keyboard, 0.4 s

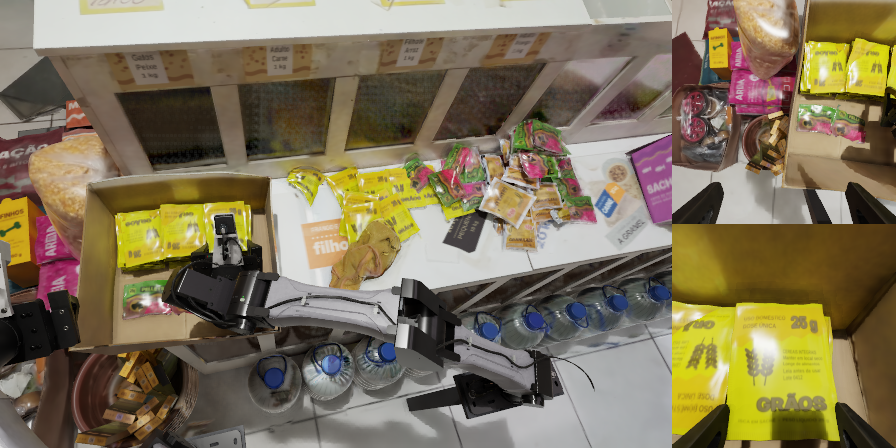R -129 735 314, -18 53 83, 98 6 17, 75. L -333 558 133, -14 83 54, 96 -1 26, 90. Camera 815, 10 89 45, 99 -11 0

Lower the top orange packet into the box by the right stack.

R> w1 z15
